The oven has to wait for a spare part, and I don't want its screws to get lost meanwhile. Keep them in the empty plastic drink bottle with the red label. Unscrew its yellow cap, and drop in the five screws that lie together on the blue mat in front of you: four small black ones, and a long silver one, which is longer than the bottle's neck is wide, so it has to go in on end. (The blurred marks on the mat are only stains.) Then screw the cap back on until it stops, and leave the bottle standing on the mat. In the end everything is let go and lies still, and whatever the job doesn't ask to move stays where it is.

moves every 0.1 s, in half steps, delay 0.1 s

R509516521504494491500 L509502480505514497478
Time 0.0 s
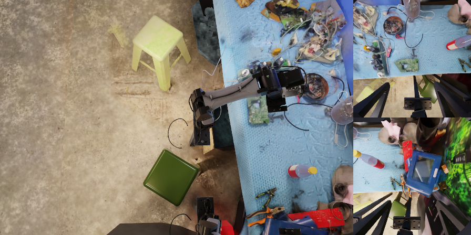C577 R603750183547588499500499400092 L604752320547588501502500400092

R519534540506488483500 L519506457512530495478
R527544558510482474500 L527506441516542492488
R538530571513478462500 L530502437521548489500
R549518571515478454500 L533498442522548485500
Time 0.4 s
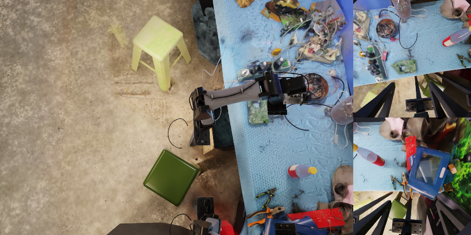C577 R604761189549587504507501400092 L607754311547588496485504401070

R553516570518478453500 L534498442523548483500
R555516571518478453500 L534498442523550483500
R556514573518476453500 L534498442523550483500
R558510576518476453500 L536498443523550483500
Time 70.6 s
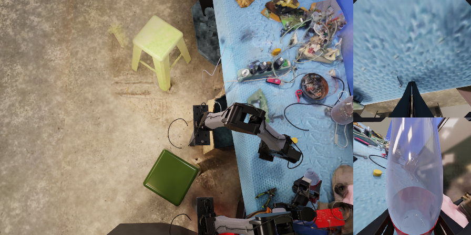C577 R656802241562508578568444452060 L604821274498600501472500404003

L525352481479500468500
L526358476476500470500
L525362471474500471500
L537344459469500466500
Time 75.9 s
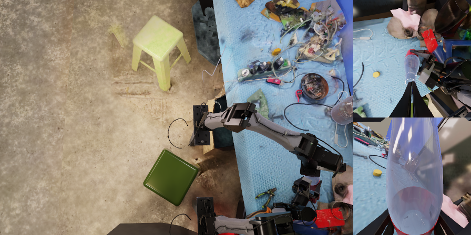C577 R656802241562508578568444452060 L639772248546583468470481407003

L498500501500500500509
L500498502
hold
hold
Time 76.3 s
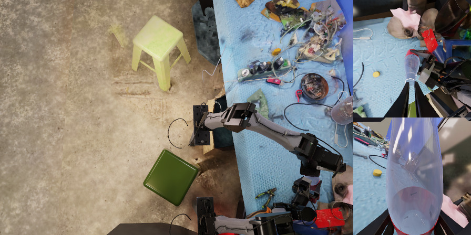C577 R656802241562508578568444452060 L639772248546583468470481407012

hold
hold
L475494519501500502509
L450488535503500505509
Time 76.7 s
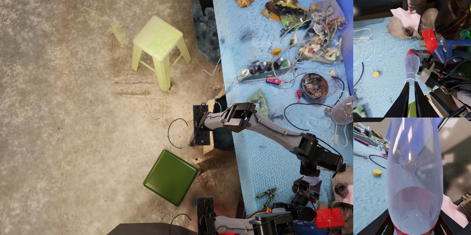C577 R656802241562508578568444452060 L639772248546583468470481407016

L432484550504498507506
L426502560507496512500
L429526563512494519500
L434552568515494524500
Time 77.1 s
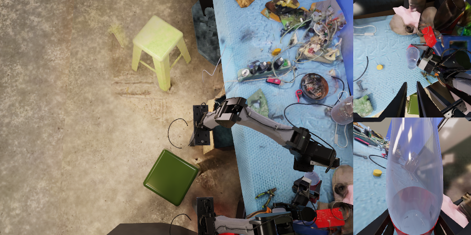C577 R656802241562508578568444452060 L628767254545584469470481406021

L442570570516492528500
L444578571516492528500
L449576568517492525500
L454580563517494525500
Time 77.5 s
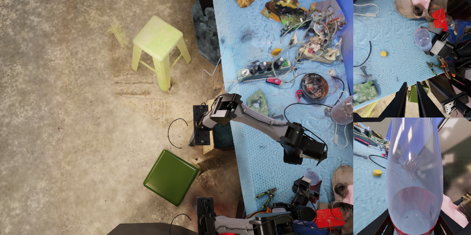C577 R656802241562508578568444452060 L621775262536590476476484404021

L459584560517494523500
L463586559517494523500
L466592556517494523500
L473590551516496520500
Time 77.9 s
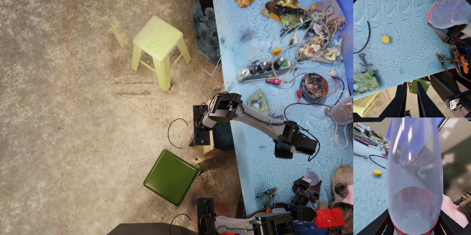C577 R656802241562508578568444452060 L614788271524596484482488402021

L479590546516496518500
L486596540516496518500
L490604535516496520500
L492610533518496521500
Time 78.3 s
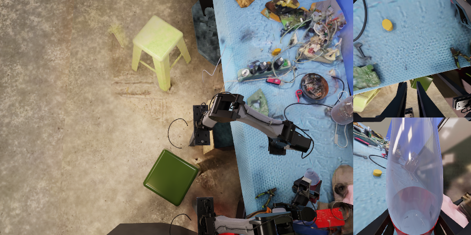C577 R656802241562508578568444452060 L611798275517598489486491401021

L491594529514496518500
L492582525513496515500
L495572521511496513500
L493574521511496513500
